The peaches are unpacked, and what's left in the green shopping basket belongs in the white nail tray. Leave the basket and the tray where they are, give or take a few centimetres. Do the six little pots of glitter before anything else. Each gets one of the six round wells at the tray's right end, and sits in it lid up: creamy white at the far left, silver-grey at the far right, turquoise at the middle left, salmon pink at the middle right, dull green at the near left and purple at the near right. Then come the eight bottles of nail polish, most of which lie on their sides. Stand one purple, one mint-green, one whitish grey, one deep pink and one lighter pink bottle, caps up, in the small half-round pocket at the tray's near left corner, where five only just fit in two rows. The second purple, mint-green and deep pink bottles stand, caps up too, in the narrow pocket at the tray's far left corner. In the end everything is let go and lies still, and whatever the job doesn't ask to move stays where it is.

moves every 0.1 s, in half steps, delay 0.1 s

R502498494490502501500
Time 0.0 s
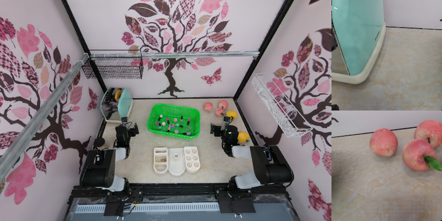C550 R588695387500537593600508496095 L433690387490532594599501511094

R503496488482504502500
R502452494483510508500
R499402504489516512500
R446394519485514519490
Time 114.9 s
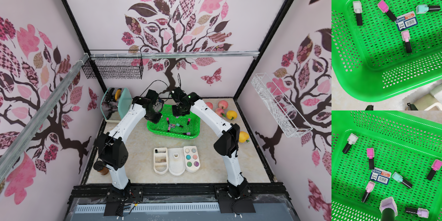C550 R514668386487590542598504520014 L480668387520592534586501449035

R439494339495460497490 L424476591521488490500
R438508338497456498490 L442508548512492493500
R431516341497450501490 L463522526509496494500
R423536345497444501490 L491524511506502494500
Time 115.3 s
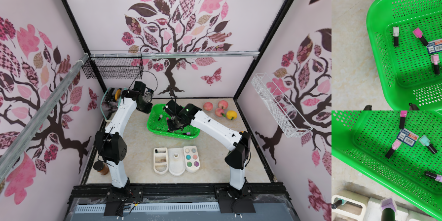C550 R506668358482592535591502542014 L467666397518589542590503457035

R414550351499440502490 L503510507506504494500
R406570360498432499490 L511492512509504494500
R403582365498426499490 L511490509509504494500
R413582389500424500490 L510494507506504494500
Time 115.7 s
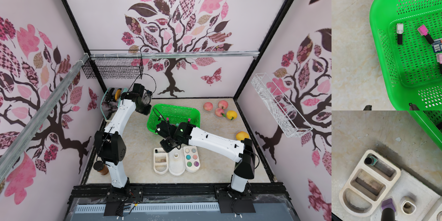C550 R493678331473594523568501573014 L467668397518589543590503456035

R424586406501424503490 L510496507504504493500
R445588439502434501490 L508498506503502495500
R460590459502442501490 L505502503
R472584477501458498490
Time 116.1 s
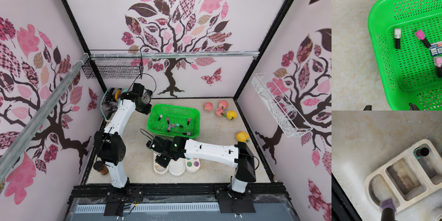C550 R489687322468594515545501589014 L468667398521587544589502455035

R482578483499470497490
R483558489498480499490
R487544491498488499490
R486532493498492499490
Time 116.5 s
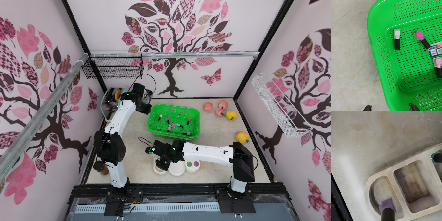C550 R488693321467594512536500593014 L468668398521587544589501455035

R488532492498494499490
R491532492498494496490
R493534493498496496490
R496530492
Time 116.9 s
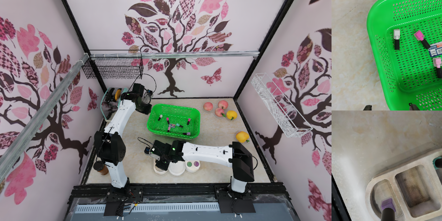C550 R487695321466593512534500594014 L468667398521587544589501455035

R498520492
R497506493
R496498495
hold
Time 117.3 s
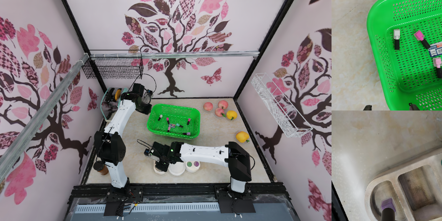C550 R487697320467594511534501594014 L468667398521587544589501455035

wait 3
R497508498497500501490
R491518496496498499490
R491526496
R493532496495498497490
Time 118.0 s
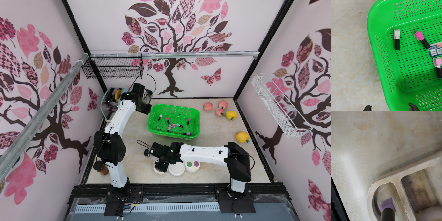C550 R486699319468594509533502594014 L468667398521587544589501455035

R496526499498500496490
R496520502
R493512507503502499490
R489504512505502503490
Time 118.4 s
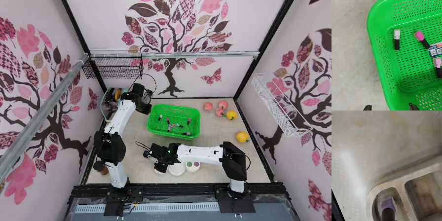C550 R485703319469595508533502594014 L468667398521587544589501455035

R486500514507502504490
R486500514507502504490
R491496511505502503490
R494492508
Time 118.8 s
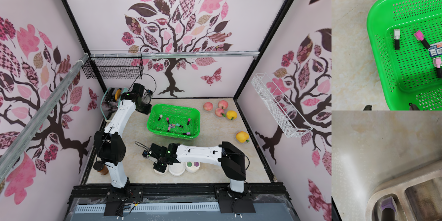C550 R484703320467594509533502594014 L468668398521587544589501455035

R497492508
R498492506
R498492506
R498492506
R498492506
R497492508
R498492506
R497492505
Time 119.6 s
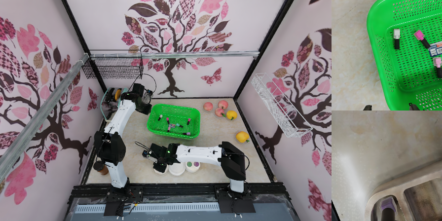C550 R484703320467594510533501594014 L468668398521587544589501455035

R498492503
R496492502
R496492502
R496492502
R497494501
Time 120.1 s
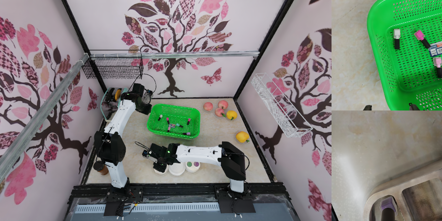C550 R484702321467594511533501594014 L468668398521587544589501455035

R497494501
R500496500
R500496500
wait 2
R500498500499500502517 L494486501499492502500
R500498500500500500517 L489472502497484501500
R504500501500502500514 L523474527500480500500
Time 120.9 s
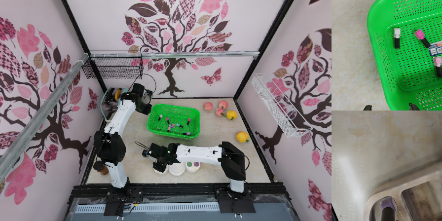C550 R483702321467594511533500594029 L468666397520588544590501457035

R507502500499502497500 L559488552504476498500
R515484503501512498500 L602546571501478498500
R522466507501520498500 L633600575497482498500
R542438516502530504500 L606640578497478498500
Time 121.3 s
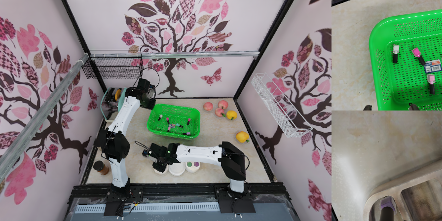C550 R484701321468594512536500593030 L480666404517586548594501465035

R558416522503536509500 L570652586499470497500
R593420548505540511500 L526640576504466498506
R627446569503542507500 L497636565506464499506
R657482589499542497500 L495620543506470499500
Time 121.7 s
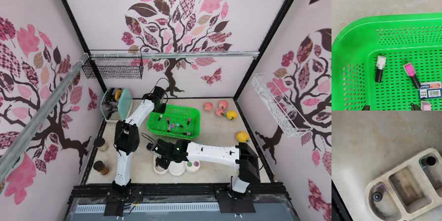C550 R493685326460589521550502586030 L487688412510588546597501477040

R662500592500538493500 L500604532506476499500
R657502586500534493500 L504586522506484499500
R651498584499530494500 L506578516503490499500
R631482595501528496500 L508560513
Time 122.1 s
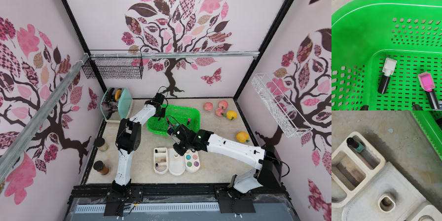C550 R518681343466588532570501571030 L486700414506588548599500487040

R616474604501528496500 L508546513
R587464614502526497500 L508536510
R567448627504524501500 L507534507
R546462625504520501500 L507536504
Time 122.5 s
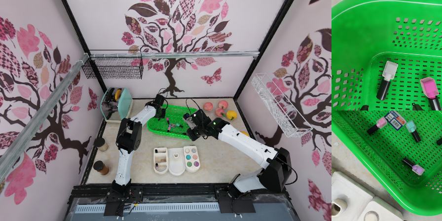C550 R534671364472586543583499556030 L486701415506587549599499488040

R541484614500518500500 L505536503
R531524569493510496500 L503534502
R523546534491504496500 L503522499
R512546508491498496500 L503508499
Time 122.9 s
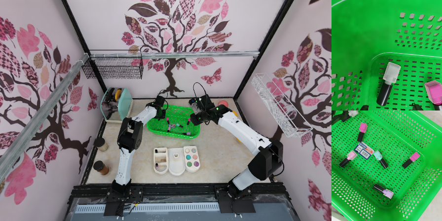C550 R540668379476584548588499547030 L486706415505588548599501489040

R505538503492498497500 L504498501
R503534502492498497500 L504498501
R502532504492498497500
R502532504492498497500
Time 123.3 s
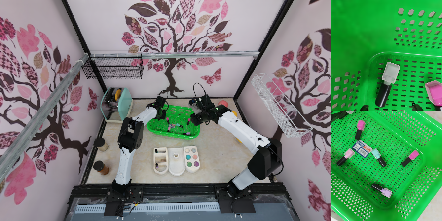C550 R540669379476585547588499548030 L487706415505587548599501489040

R504532505492498497500
R505530503495500497500
R504520501
R501510498
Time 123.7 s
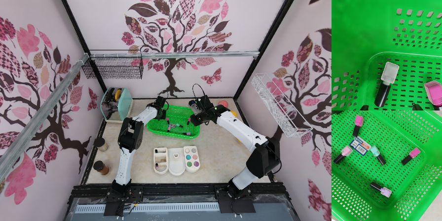C550 R541673379477587544588499548030 L487706415505587548599501489040

hold
hold
hold
hold
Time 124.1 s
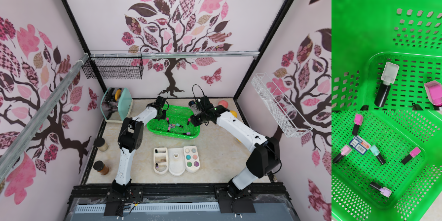C550 R540673379476586545588499548030 L487706415505587548599501489040

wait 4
L502508518
L504516537
L507530548501498498500
L506540545
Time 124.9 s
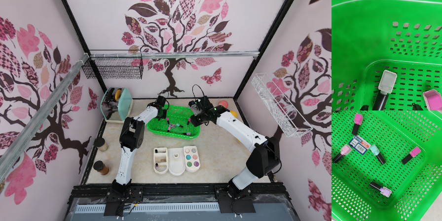C550 R540673379476586545588499548030 L489708420505587549599500489040

L498544525
L494540513499500502500
L491522506
L491510506
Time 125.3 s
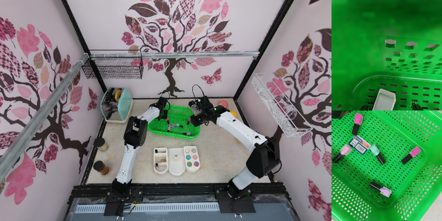C550 R540673379476586545588499548030 L489714422505588548599501489040

L491510503
L490510501
L490510501
L488512499
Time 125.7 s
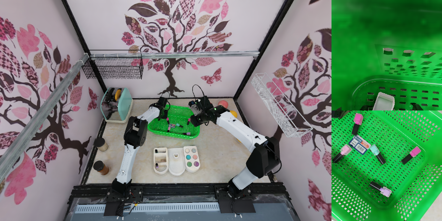C550 R540673379476586545588499548030 L490714423505587549599501489040

L491510499
L492510497
L497504501
hold
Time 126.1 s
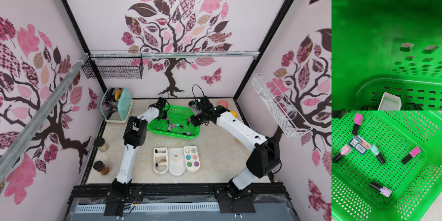C550 R540673379476586545588499548030 L488716422504588548599501489040

hold
hold
L502496501
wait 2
L502496501
L502496501
L502496501
R508488491503488492500 L500498500500500500469
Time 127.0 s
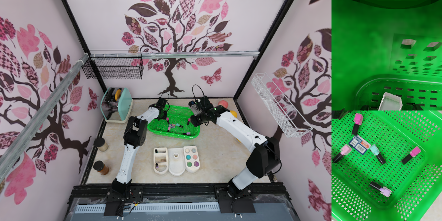C550 R540673379477586545587499548030 L488716422504588548599501489033

R517478482507476486500 L500498500500500500469
R544458455514462476500 L498502496497500501484
R570440431523454470500 L497504491496500502493
R601430399529450460500 L499488487494496498493
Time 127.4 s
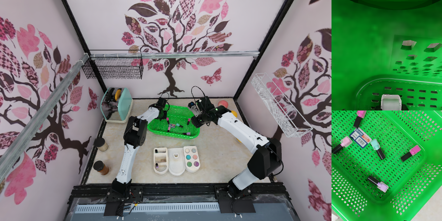C550 R545670374477586545580490560030 L488716422504588548599501489017

R620430383535450448500 L501470484492494494493
R598446371537448441500 L513434463488488485490
R574462369539446435500 L528402444487482477490
R510474399540440433500 L546378403484476470490
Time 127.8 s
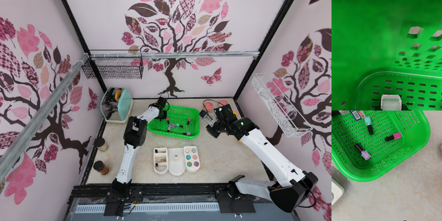C550 R561659354484579559558459570030 L488715419504591542600499493017

R458474426541436436500 L562352375482474466490
R408470458551428438500 L580350352480474465490
R382464471560422439500 L586372339473472468490
R368472481569416443500 L584402332466470472490
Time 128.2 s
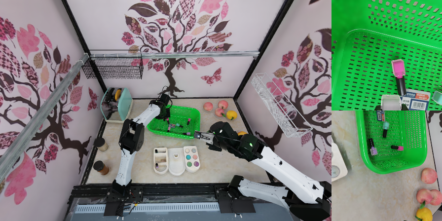C550 R547656340478570567508432573030 L499693403514591539598483504017

R361478491575412449500 L579420329461470476490
R395502521567432458500 L577418330455468477490
R421514546559450465500 L576402337456466475490
R452512561543474478500 L562398361458464477490
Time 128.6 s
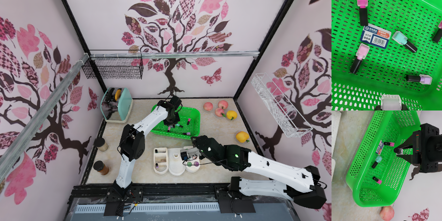C550 R530661339464558573463419546030 L515683380519595523595476519017

R470510566531490487500 L544410378458464479490
R481490550521496497500 L521436404466470487490
R483484529515496503500 L508464423470476494490
R487480513511496505500 L498486446476484500490
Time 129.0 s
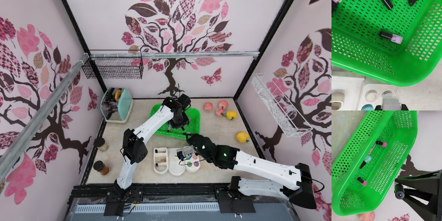C550 R528664347465553577455418536030 L522672367526596514589471535017

R489484509507498504500 L495488461483490501490
R493488507 L497494472487494501490
R494490506 L496502473489498502490
R497492505 L498500477492498502490
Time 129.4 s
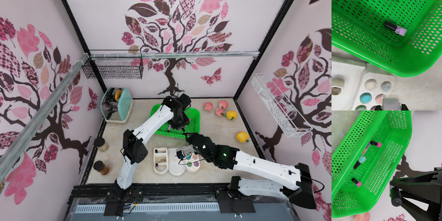C550 R527663347464551578456417533030 L522671365526596511587472540017

R497494505 L499500480493500500490
R498496503 L499500483494500501490
L499500487
L498498492
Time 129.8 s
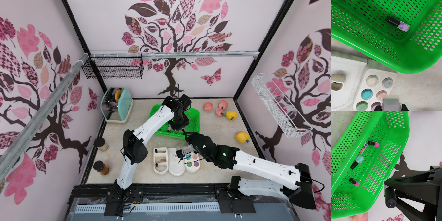C550 R527662348464550579456416533030 L522671363525596509587473541017

L498498496
hold
hold
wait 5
L499496502
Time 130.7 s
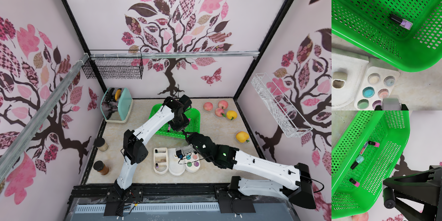C550 R527662348464550579456416533030 L522671362525597508587474541017

L499494502
L499494502
L499494502
L499496502
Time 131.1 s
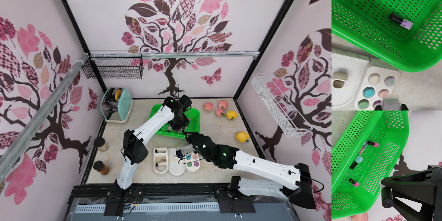C550 R527662348463550579456416533030 L522672362525597508587474541017

L500496500
R494506508496500499500 L500496500
R489510517491502499500 L500496500
R484516530489504498500 L501496503
R485522536489506495500
R492526530492504494500
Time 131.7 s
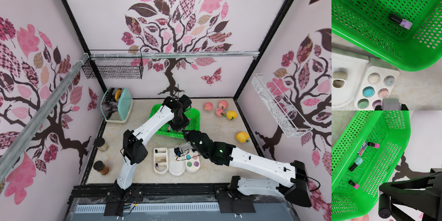C550 R524663352466553577456418537030 L522671362525596508587474541017

R496526524495504497500
R499516512
R498506506
R499504504
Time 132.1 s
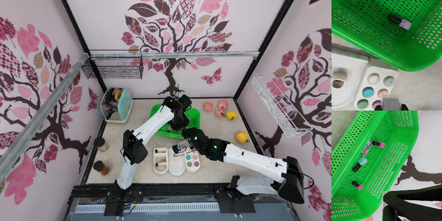C550 R524666355468556577455420539030 L522671362525596508587473541017

R501504503
R501502503
R501504503
R501504503
R501504503
R501504503
R502504501
R502504501
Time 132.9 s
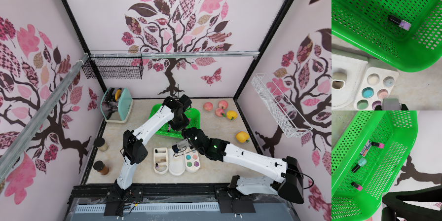C550 R524666355467555577455420539030 L522671363525596509587473541017

R503504499
R503504499
R503504499
R503502499498500499478
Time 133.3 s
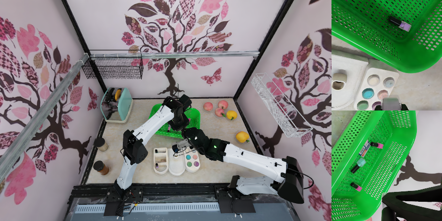C550 R523666355467555577456419539030 L522671363525596510587473541017

R500500500500500500478 L500500500
R501502498498500499490
R501502498498500499495
R501502498498500499495 L503502499500500500515
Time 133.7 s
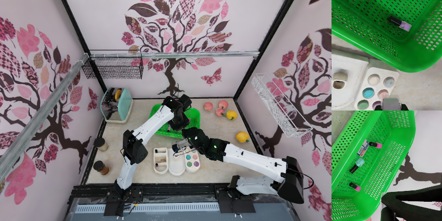C550 R523666356467554577456419538014 L522670363525596510587474541017

R502504497498500499495 L503502499500500500515
R505506496497502498490 L499504497499502502512
R506508494 L494506498498504503500
R508516474485502504490 L493490500505518503500
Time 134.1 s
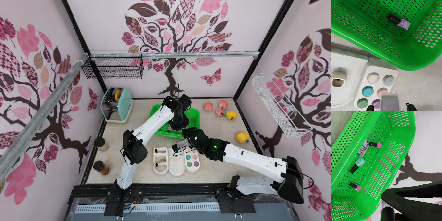C550 R524666356467555577456419539014 L522670362526596508587473541031

R508522452475500512490 L493476503512530501500
R497544426452502518490 L469464513522546500500
R486556406434506523490 L442462521527558499500
R466570388415514520490 L395458531533562501500
